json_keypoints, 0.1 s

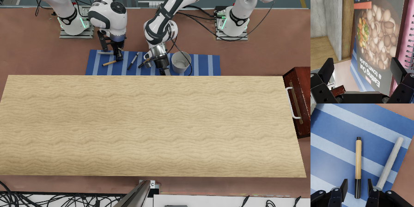R 242 -223 52, 9 -23 -97, -93 -37 0, 40. L 460 92 91, 81 28 -51, -48 -17 -86, 88. Camera 880 27 1034, -32 -1 -95, -1 100 -1
{"right": {"points": [230.9, -195.9, 168.5, 269.6, -212.0, 52.1, 213.8, -234.1, 52.1]}, "left": {"points": [362.6, 57.6, 151.7, 434.3, 82.6, 44.2, 486.2, 100.7, 137.6]}}

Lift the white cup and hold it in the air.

{"right": {"points": [230.8, -195.8, 168.5, 269.6, -211.9, 52.1, 213.7, -234.1, 52.1]}, "left": {"points": [364.9, 56.2, 151.5, 437.5, 81.7, 44.6, 488.7, 99.3, 138.5]}}
